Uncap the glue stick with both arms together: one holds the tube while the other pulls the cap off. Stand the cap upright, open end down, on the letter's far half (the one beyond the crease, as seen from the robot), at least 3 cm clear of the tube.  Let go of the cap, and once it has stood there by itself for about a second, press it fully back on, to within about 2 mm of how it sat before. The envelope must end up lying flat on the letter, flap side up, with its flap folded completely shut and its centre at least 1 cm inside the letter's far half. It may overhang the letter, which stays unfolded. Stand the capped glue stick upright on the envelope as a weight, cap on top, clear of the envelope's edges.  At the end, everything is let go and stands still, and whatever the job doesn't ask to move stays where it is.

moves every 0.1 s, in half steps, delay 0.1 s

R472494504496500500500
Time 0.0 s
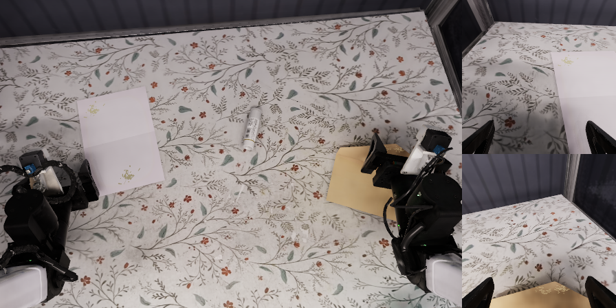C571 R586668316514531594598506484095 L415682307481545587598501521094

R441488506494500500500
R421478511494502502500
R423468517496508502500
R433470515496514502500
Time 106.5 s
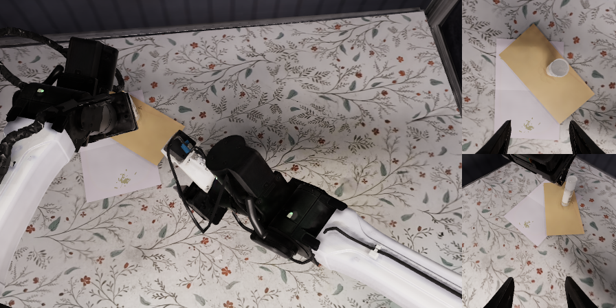C571 R483652293434565538554506584053 L446659323489592539596500528059

L493480487
L492486493
L494496498
L496504500
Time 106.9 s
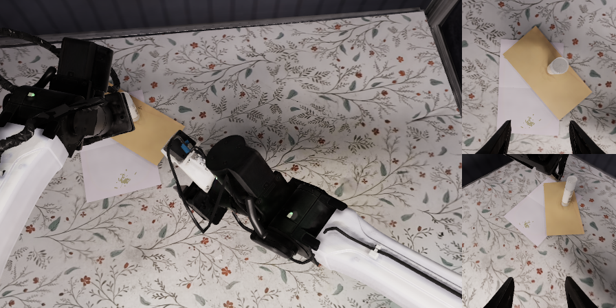C571 R483652293434565538554506584053 L445656321489591540596499529059

L498506500
L498506500
L498506502
L500506502
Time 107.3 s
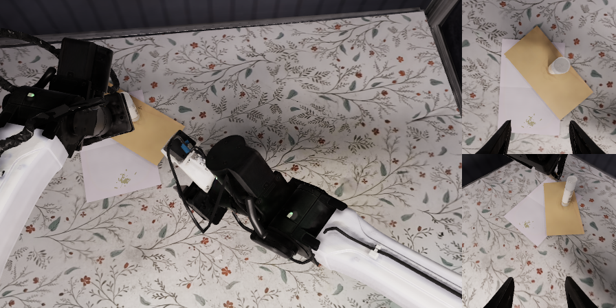C571 R483652293434565538554506584053 L445656321488591540595499530059

hold
hold
hold
hold
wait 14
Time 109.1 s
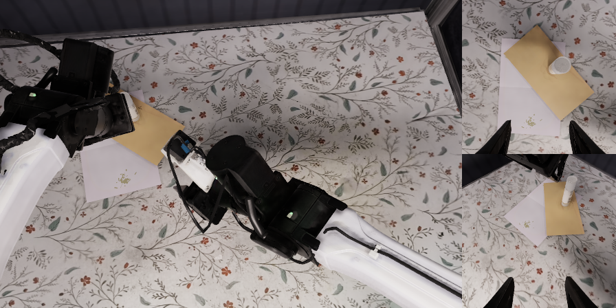C571 R483652293434565538554506584053 L445657321488591540595500530059

hold
hold
hold
hold
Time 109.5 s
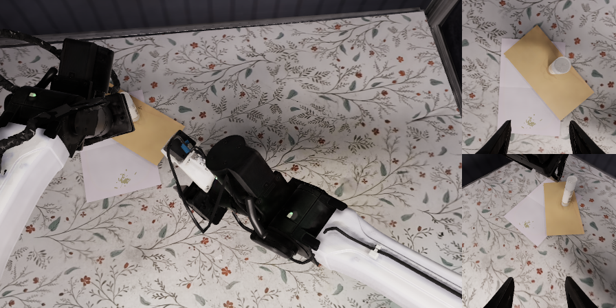C571 R483652293434565538554506584053 L445657321488591540595500530059

done
